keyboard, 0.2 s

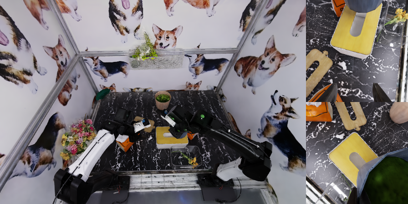R 104 640 345, -26 88 39, 66 -13 74, 5. L -66 695 340, 64 75 18, 27 -1 -96, 50. Camera 896, -1 77 64, 100 1 0

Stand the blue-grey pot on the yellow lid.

R> a11 f10 s4 x5
